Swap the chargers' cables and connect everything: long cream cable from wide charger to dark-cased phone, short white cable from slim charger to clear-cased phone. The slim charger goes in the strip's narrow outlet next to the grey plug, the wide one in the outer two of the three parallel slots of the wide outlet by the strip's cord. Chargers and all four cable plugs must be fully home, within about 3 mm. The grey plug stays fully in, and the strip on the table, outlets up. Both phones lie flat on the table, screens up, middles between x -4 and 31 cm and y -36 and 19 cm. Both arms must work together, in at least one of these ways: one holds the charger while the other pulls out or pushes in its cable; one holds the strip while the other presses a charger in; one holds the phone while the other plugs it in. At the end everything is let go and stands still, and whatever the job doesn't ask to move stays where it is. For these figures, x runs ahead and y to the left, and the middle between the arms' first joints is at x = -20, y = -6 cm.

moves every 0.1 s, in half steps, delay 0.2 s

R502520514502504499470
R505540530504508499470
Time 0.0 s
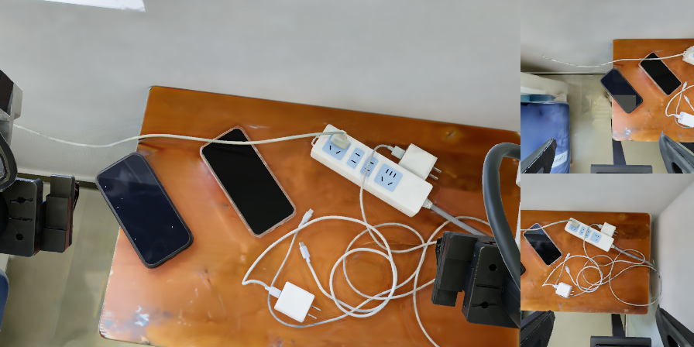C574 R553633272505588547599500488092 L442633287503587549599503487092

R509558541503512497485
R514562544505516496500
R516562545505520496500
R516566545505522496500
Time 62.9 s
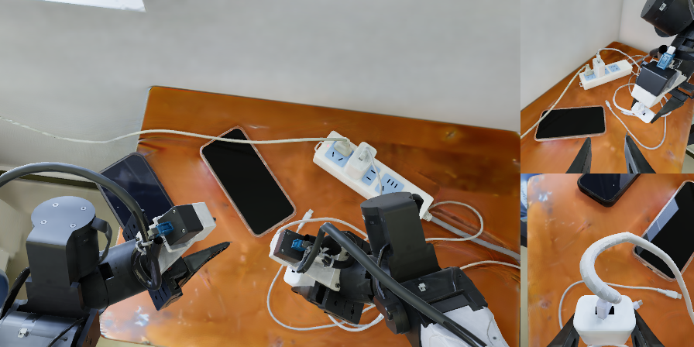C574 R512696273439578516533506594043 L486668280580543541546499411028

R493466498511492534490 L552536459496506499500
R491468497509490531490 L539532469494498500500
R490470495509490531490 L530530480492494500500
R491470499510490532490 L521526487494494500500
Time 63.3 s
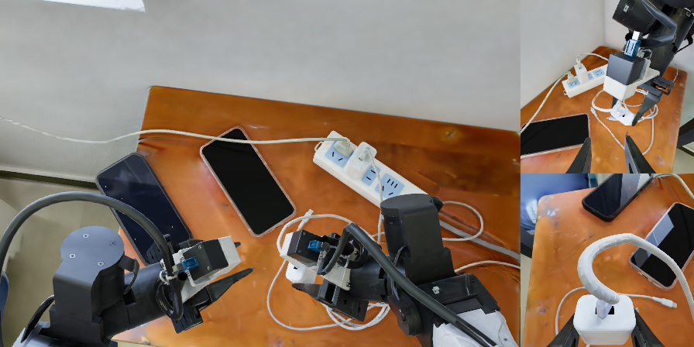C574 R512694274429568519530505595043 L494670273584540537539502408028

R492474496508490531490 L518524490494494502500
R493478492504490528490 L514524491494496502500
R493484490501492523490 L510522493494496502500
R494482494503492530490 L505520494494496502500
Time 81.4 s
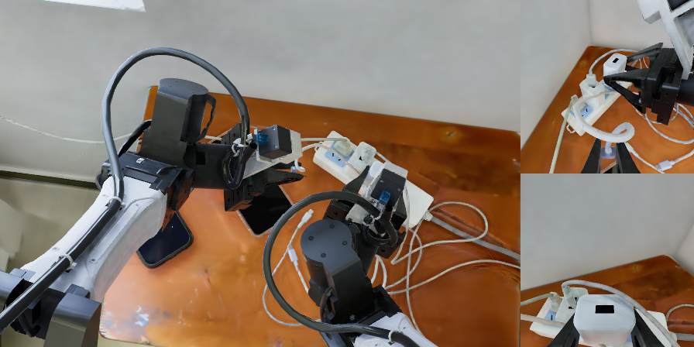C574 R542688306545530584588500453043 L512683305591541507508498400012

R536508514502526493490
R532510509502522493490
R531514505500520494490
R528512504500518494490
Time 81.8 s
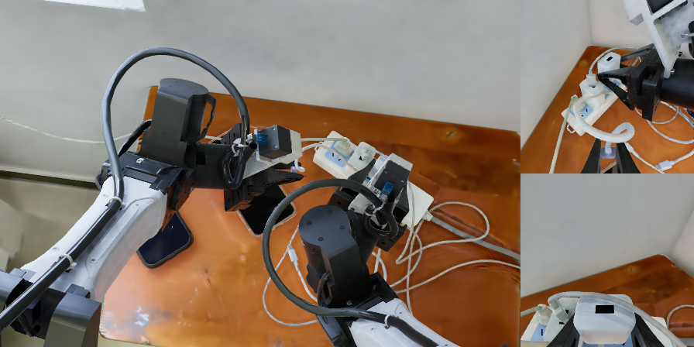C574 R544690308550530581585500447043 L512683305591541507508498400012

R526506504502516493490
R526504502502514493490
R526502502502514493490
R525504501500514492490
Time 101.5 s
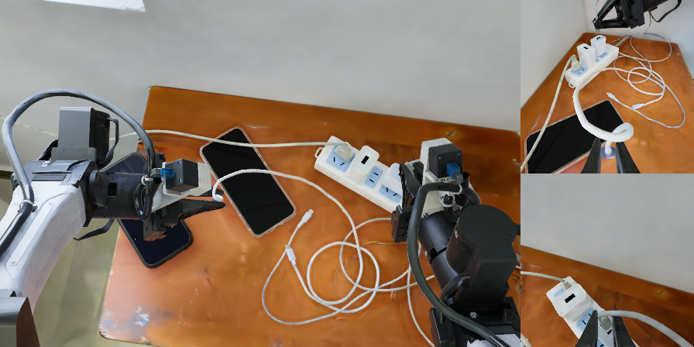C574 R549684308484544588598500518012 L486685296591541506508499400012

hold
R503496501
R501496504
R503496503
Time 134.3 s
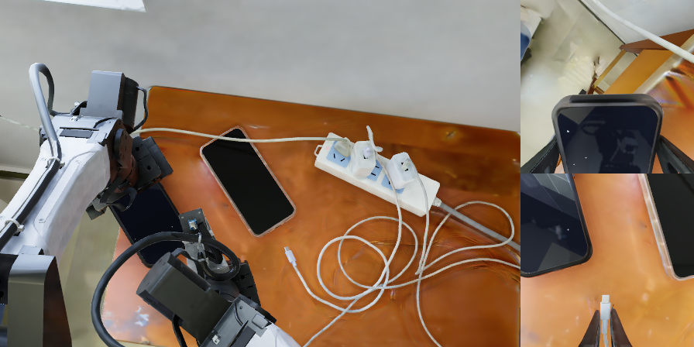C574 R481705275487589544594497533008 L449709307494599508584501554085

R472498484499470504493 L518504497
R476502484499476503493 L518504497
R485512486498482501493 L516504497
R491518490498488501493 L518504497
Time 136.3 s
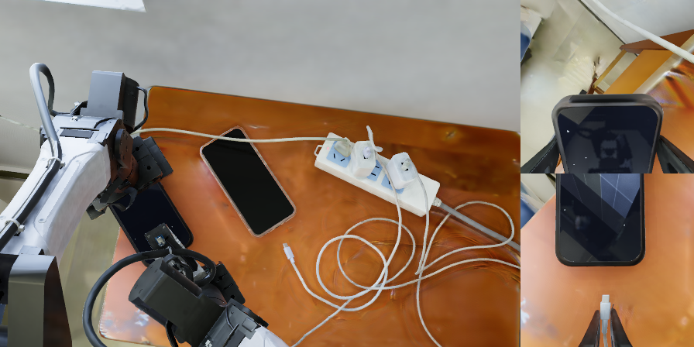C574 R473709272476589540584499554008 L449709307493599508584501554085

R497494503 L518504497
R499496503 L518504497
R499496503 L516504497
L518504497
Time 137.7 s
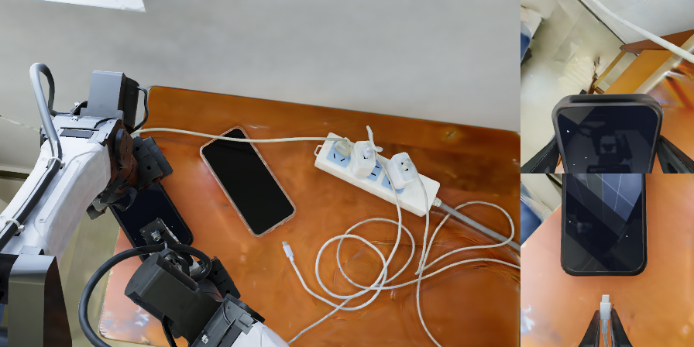C574 R471708274475588540584500554008 L449709307493599508584501554084

R494508506 L506504498
R497508503 L506504498
R500508500 L506504498
R503508497 L506504498
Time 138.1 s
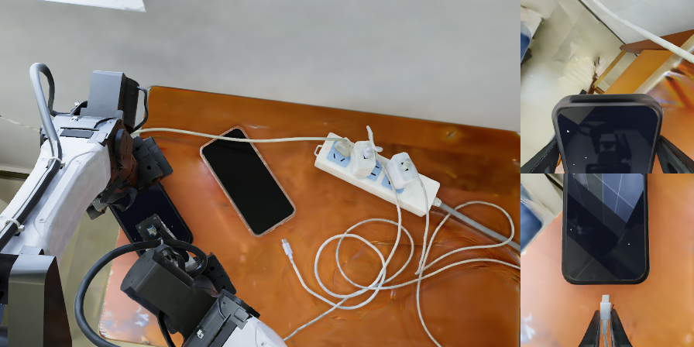C574 R470708275475588540584500554008 L449709307493599508584501554084

R503508497 L506504498
R503506497 L506504498
R503506497 L506504498
R503506497 L506504498
R503504497 L506504498
R502504499 L504504499
R501502497 L504504499
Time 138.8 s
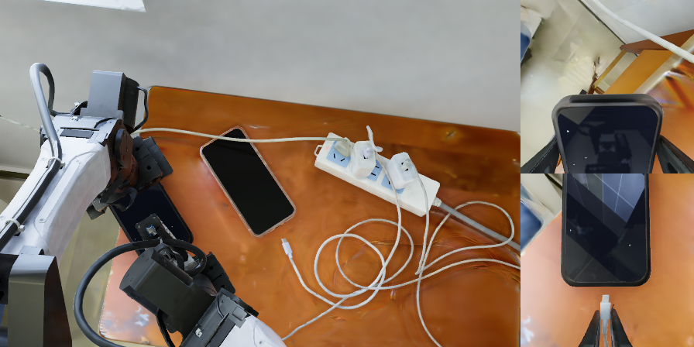C574 R470709275475588540584499554008 L449709307493599508584501554084

L504504499
L504504499
L504504499
L504504499
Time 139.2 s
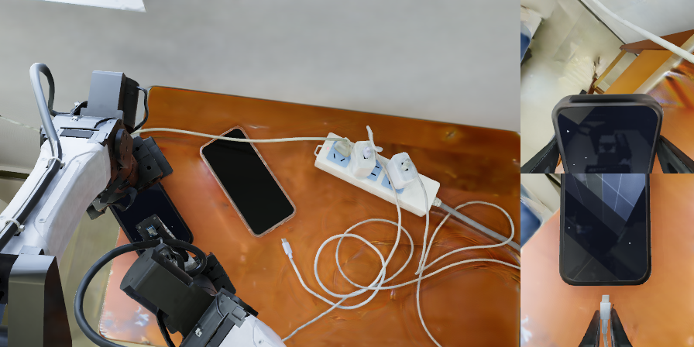C574 R470709275475588540584499554008 L449709307493599508584501554084

L504504499
R499498503 L504504499
R497498505501502502493 L504504499
R496500508 L504504499
R496502508 L504504499
R497502509 L504504499
R497502509 L504504499
R497502509 L504504499
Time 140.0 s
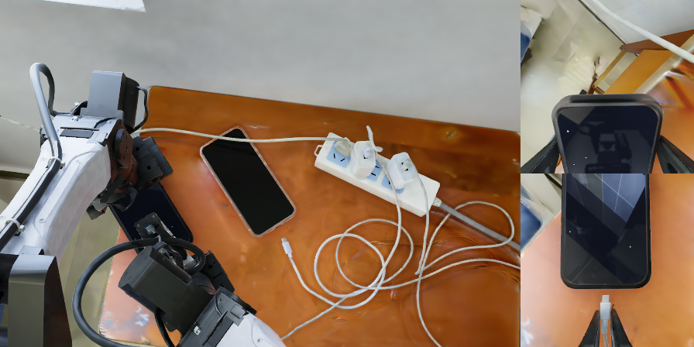C574 R470709276475588540584499554008 L449709307493599508584501554084

R497502509 L504504499
R498500507 L504504499
R499500504 L504504499
L504504499
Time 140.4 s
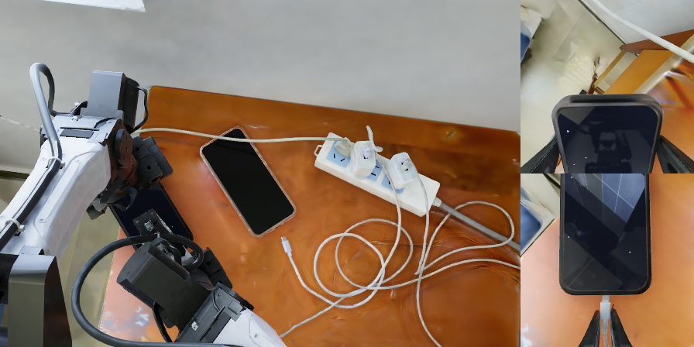C574 R469709277475588540584500553008 L449709307493599508584501554084

L504504499
L504504499
L504504499
L504504499
L504504499
L504504499
L504504499
L504504499
L504504499
L504504499
R498496507503502501493 L510506493496502495490
R496494514505502503493 L519510486493502492490
R495490518507502502493 L525512480493502490490
R493486523509502503493 L530516474490504486490
R492484528510502505493 L537518470486504483490
R490480535513502507493 L541520464486506481490
R488478537513502507493 L542520466488504481490
R488474541515502508493 L540520467486504481490
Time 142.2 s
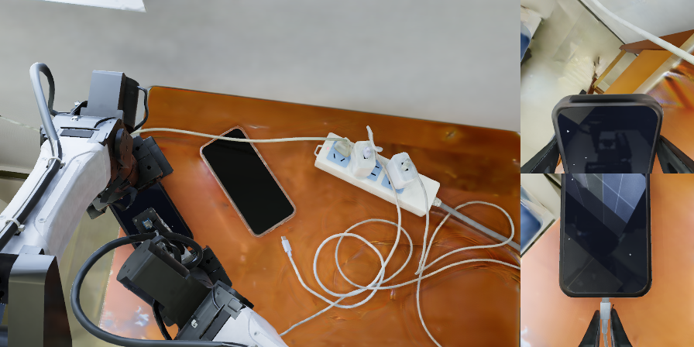C574 R469709278475588540584499554008 L449709307494599508584501554084

R487474538513504509493 L539520463486504483490
R489474531513504507493 L537520463485504484490
R489474531511504507493 L536520462485504484490
R489474531511506507493 L537520463486504483490
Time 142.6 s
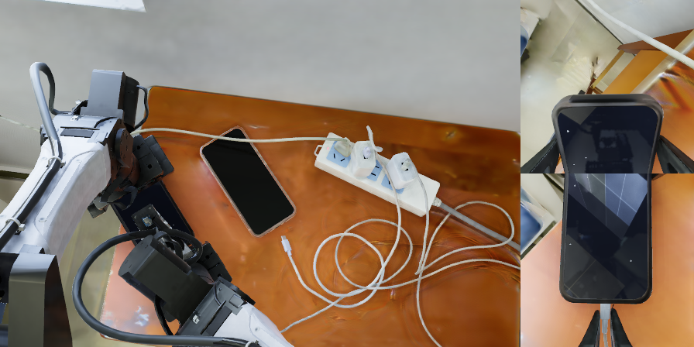C574 R469709279474587541583499555008 L450710308495599509585500553084

R488474529511506507493 L527514473490502488490
R489474531511506507493 L517510480493502492490
R489474531511506507493 L517510482493502492490
R490480522508504506493 L510508486494500495490
R491484518506504505493 L506506492497500499490
R493488513504502505493 L501502496498498501490
R493488511504502505493 L501502496
R494492506501502504493 L501502496
R494496502501500502493 L501502497
R495500497499500503493 L501502496
R496502493498500501493 L501502496
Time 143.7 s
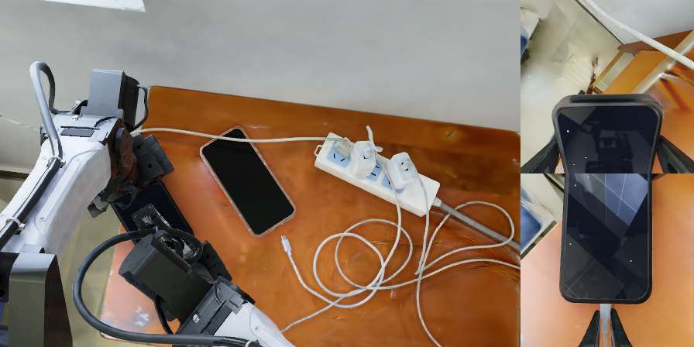C574 R469709279474587541583499556008 L450710308495599509585500553084

R498502492 L501502496
R496502495 L503502495
R496502495 L501502496
R496502495 L501502496
R496502495 L501502496
R496502495 L501502496
R496502495 L501502497
R496502495 L501502496
R496502495
R498502494 L501502497
R499502496 L501502497
hold
L501502497
R500500500500500500519 L501502497500500500514
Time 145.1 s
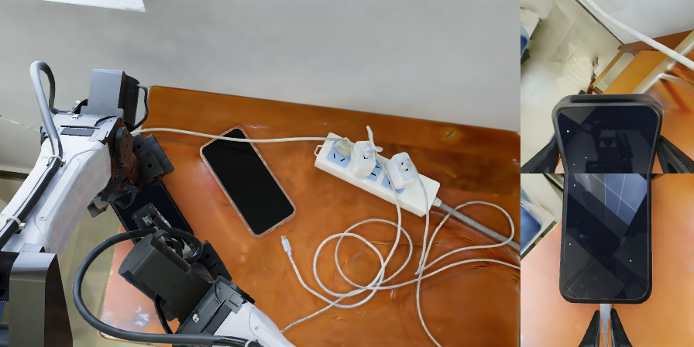C574 R468709279474588541583499555008 L450710308494599508585500553084

R500496500500500500519 L501502497500500500509
R500496500500500500514 L501502497500500500508
R500492500 L501494504
R503474497 L501496502504506501500
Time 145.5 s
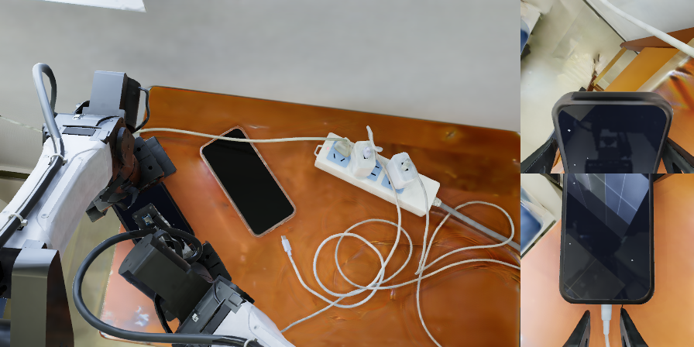C574 R468710279474588540584500555026 L450711307494600506583501555091

R506458492 L501496502504506501500
R510436491 L501476504504506501500
R508414493506500506500 L501458504504506501500
R526406502514504512500 L504436511506508500500
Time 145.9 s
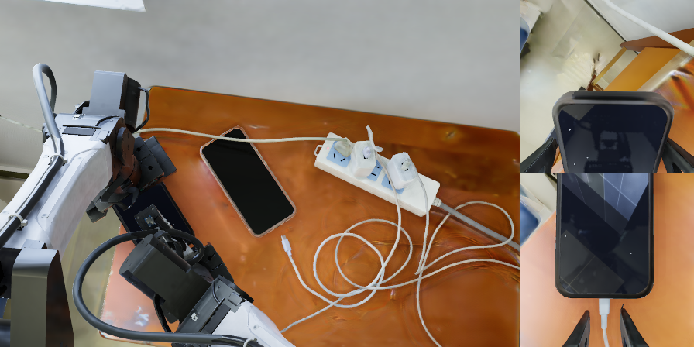C574 R470710278477590538584499555026 L450711307495600506583501556091

R547414511519508515500 L507418521510508499500
R577442512520512511500 L526414544518508498500
R601470515518516505500 L543416558523508499500
R603482516517516501500 L553424557525508499500
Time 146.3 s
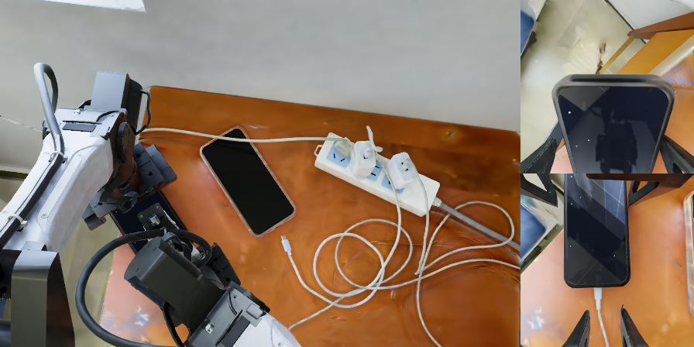C574 R473700278472586542585501553026 L451708302494600497583507556092

R601480517517514501500 L563436556523504499500
R600476517520514502500 L572446551518502498500
R599478515521514502500 L577452552516502499500
R596482512519512500500 L579458551516502499500
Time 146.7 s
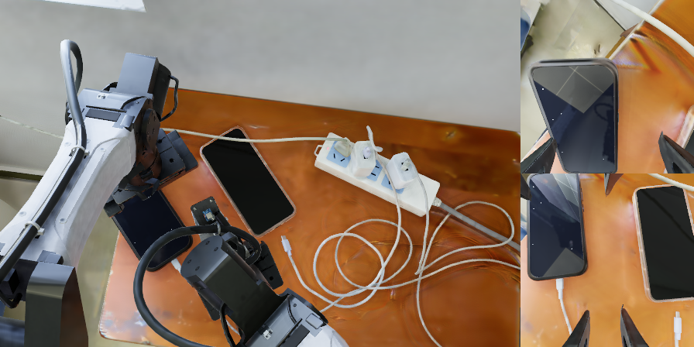C574 R487698281473582551589502545026 L460702306494600499584505554092

R591484510518512498500 L581456552516500499500
R586486509516510499500 L579454551516500499500
R566498505514506498500 L581454552518500498500
R550510499510504497500 L576456550518500498500
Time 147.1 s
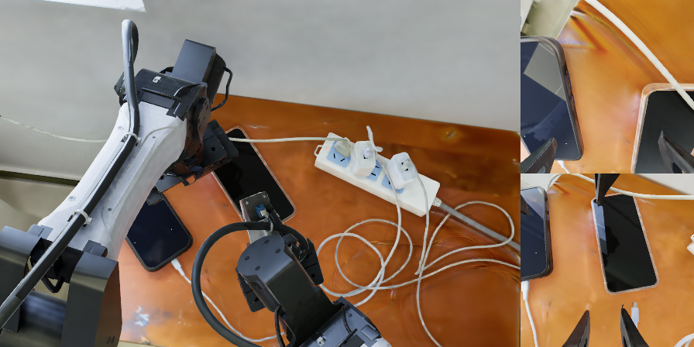C574 R500696284474576559593502537026 L474700309494600499585506553092

R534518494507500496500 L567458548518500498500
R527514492505500494500 L544460541516500499500
R522520489503500495500 L529474539516500497500
R520526490 L518484536516502497500
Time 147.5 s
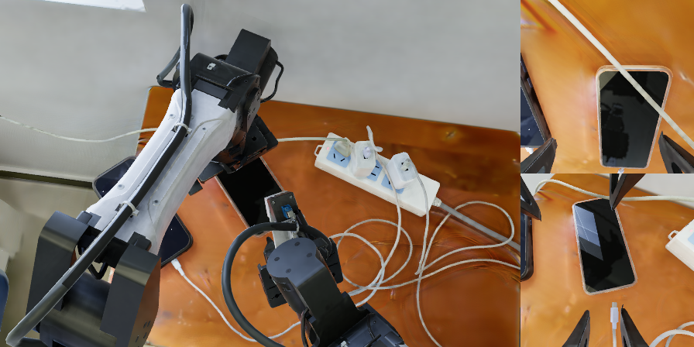C574 R505697286475573564594502534026 L486699312494600499584506553092

R519534488500500494500 L517490535516502497500
R521534487498500492500 L518486532516504497500
R519524488498500492500 L514486531518506497500
R519514488500498494500 L510486532518506497500
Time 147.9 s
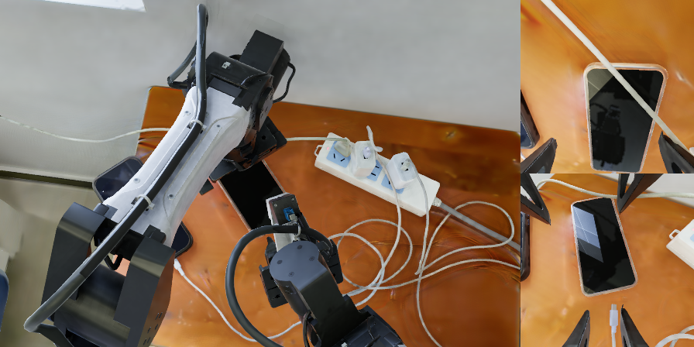C574 R506700286475572565594502534026 L488701312493600498583507555092

R518510490500498494500 L504488528515506500500
R518510490500498494500 L500494519511506501500
R517510488500500494500 L500498519511506501500
R514506491 L499494517511506501500
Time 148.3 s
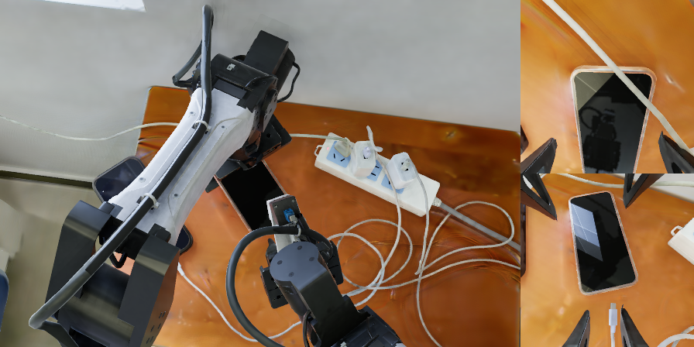C574 R506701286475572565594502534026 L490703314494600500583505555092

R510500497 L499488517511506501500
R504492501 L500484519513506500500
R503492503 L500484519513506500500
R503490503 L499482517511506501500
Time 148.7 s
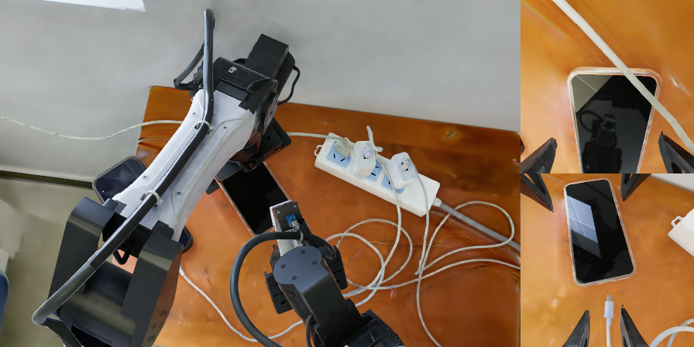C574 R508703284476574563594500535026 L490704314494600500583505556092

R501492502 L498480513508506500500
R501494502 L500480513508506500500
L502480512508504498500
L500482508506502498500
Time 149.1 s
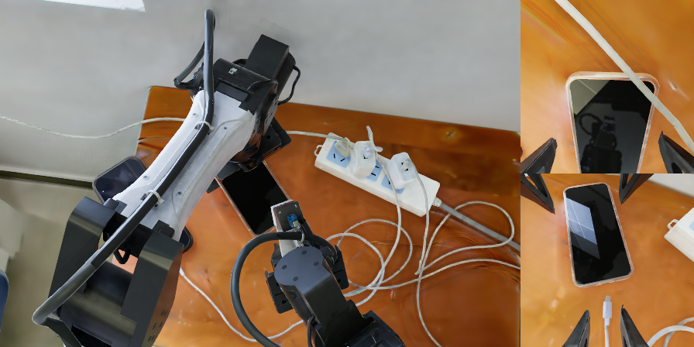C574 R508702285477573565594499534026 L490705315493600502583505555092

L502482506
L502482506
L502484506
L501488504
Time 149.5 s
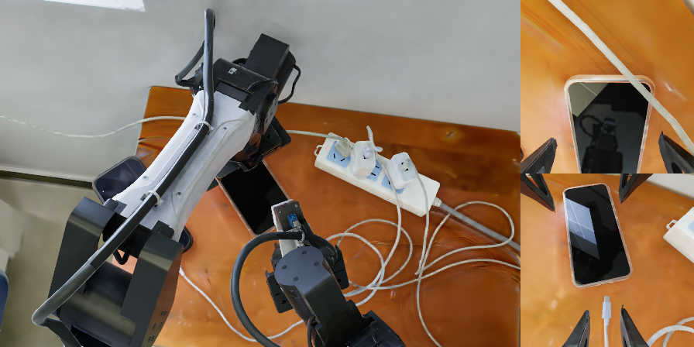C574 R508702285477573565594499534026 L490704316493600503584504554092

L501494504
hold
hold
hold
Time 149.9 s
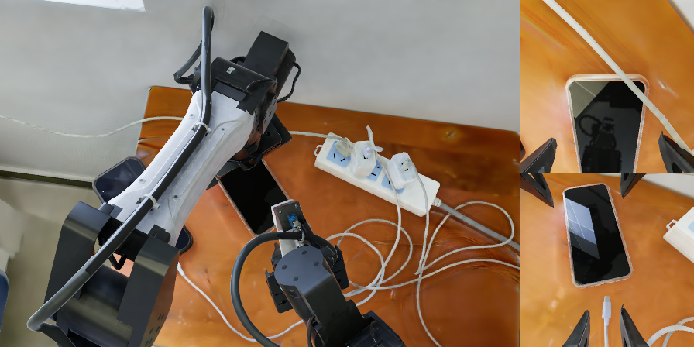C574 R508702285477573565594499534026 L490703316494600505584503554092

R497510499500502500500 L503500495
R496520499500506500500 L507502489501502497500
R497528497497506499500 L509504482
R502538493495506497500 L510510470497502497500
R501544489493502498500 L508514472495502497500
R499544490493502498500 L506514477493500498500
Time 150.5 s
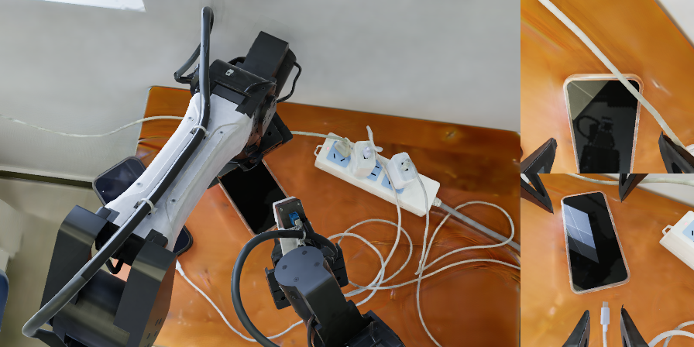C574 R508702286478571567595499532026 L491702316495600507585500553092

R497544490493500498500 L505518482493500498500
R499544490493500498500 L504524484
R498536488493500498500 L503530482
R498530488492500496500 L503534482494500500500
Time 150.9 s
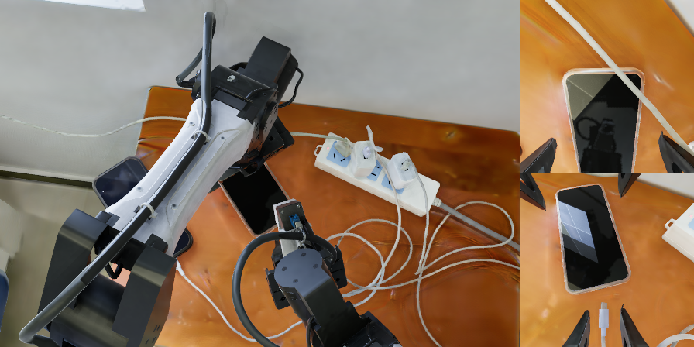C574 R508705287478570568595499531026 L491702315496600508585500553092

R497524490493500498500 L502530480494500500500
R497522490493500498500 L502530480494500500500
R497522490493500498500 L502534480492500500500
R495522491493500498500 L503530482492500500500
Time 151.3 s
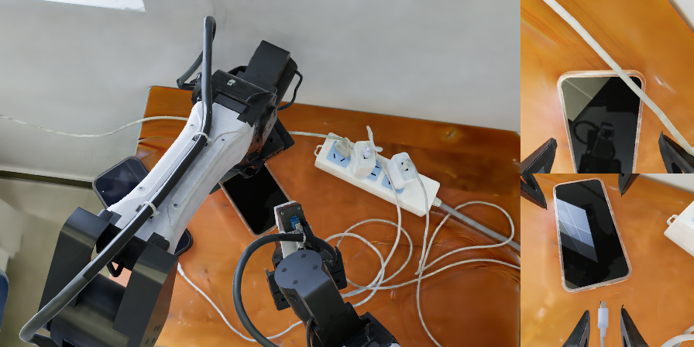C574 R509706286478571567595499531026 L491704315496600508585499553092

R495518491 L503534482492500500500
R496510495 L502540480492500500500
R499504498 L500540479490500501500
L499536477490500501500
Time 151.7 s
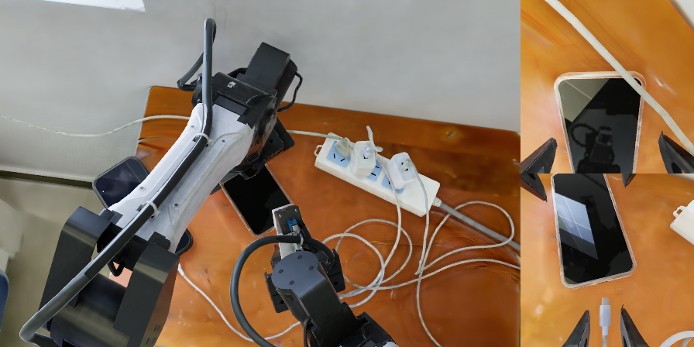C574 R508709285479572566595499532026 L492705316497599509585498553092

L500532479490500501500
L500532479490500501500
L500530479490500501500
L500530479490500501500
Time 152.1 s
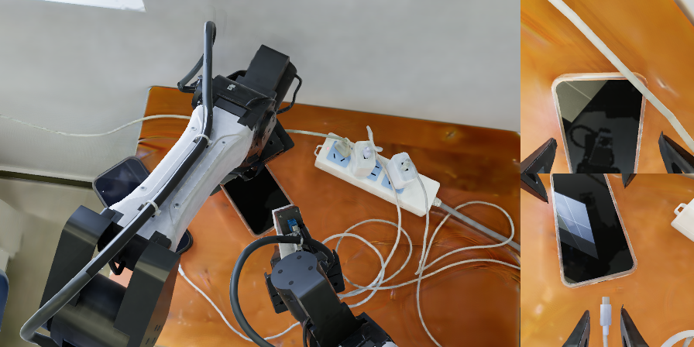C574 R508709285479573565595499531026 L492706315497599510585498553092

L501528483492500500500
L502522487494500500500
L501518491494500502500
L500514494
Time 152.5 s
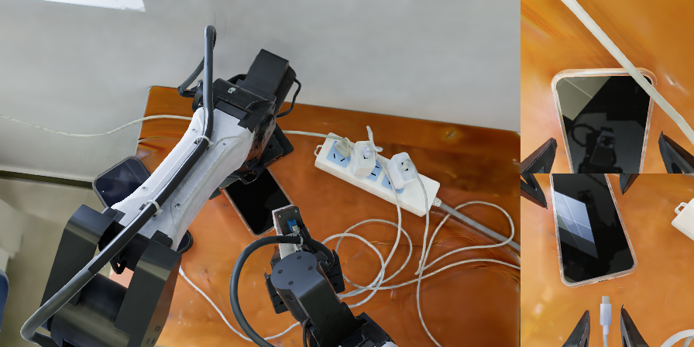C574 R508709285479573565595499531026 L491708314497600508585499552092

L499510498
hold
hold
hold
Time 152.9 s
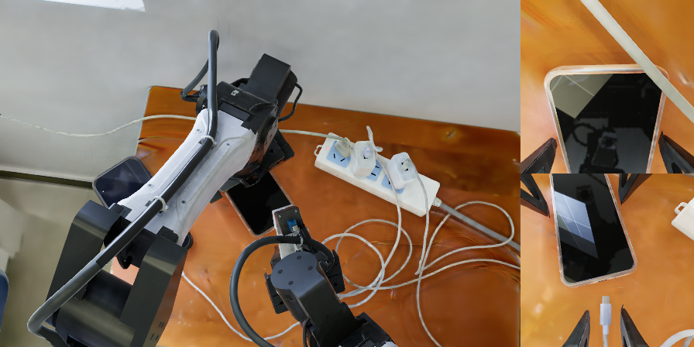C574 R508709285479573565595499531026 L492710313496600505585500552092

hold
R499498503500500500474 L501498502500498500460
R499498503500500500474 L501498502500498500460
R499498503501500502492 L501496504502500499460
R499498503501500502492 L501496504502500499460
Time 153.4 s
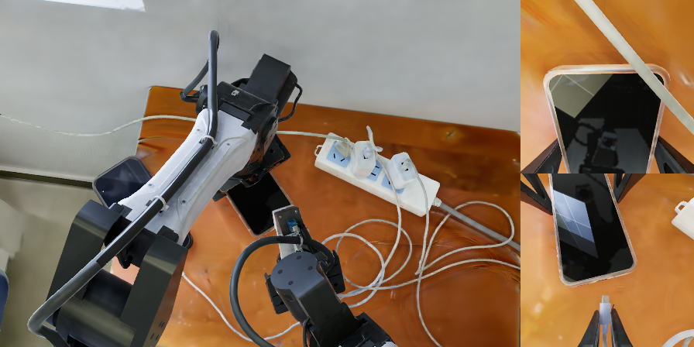C574 R508710285479573565595499531009 L492710313496600505585501552079

R499498503500500500492 L501496502502500499460
hold
R499498503
R498482501503498497492
R499466498506494494492
R503464495514486483492
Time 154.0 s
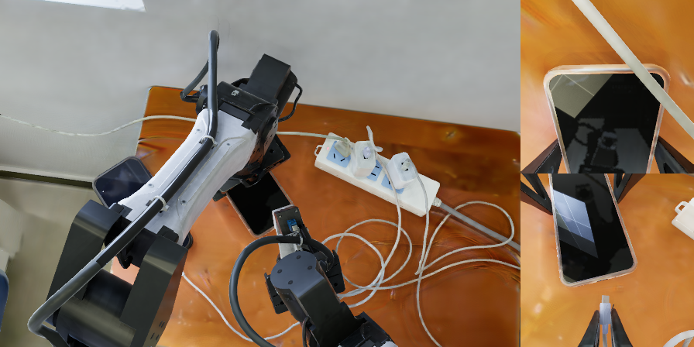C574 R508709285479573565595499531009 L492710313496600505585501552079

R502462493521480475492
R505472490523476468492
R512482486524474463492
R517492482526474461492
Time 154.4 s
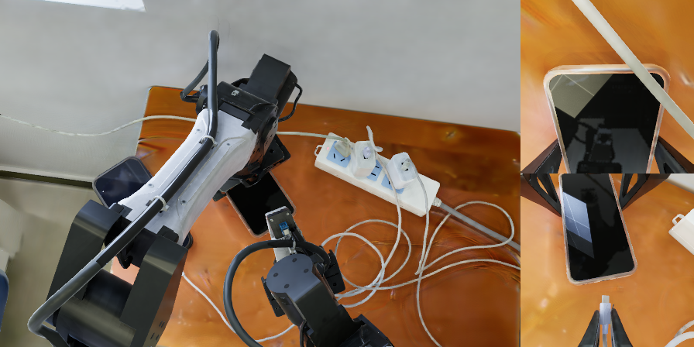C574 R508706284481572567592490537009 L492710313496600505585501552079

R519496481526472461492
R515502489520480469492
R515508493512488477492
R510514497506492486492
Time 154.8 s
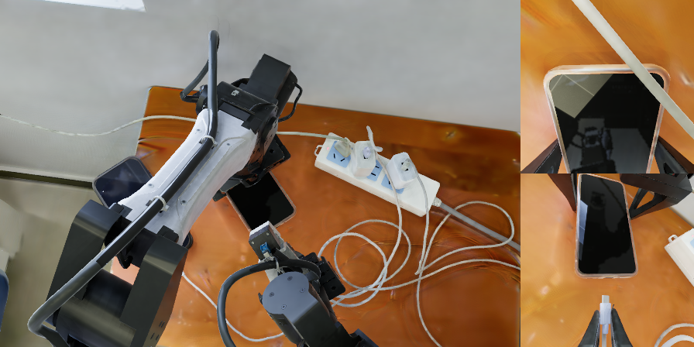C574 R508706283483567572584471547009 L492710313496600505585501552079

R512522492502494487492
R511520495499496490492
R511514496500498492492
R511510501
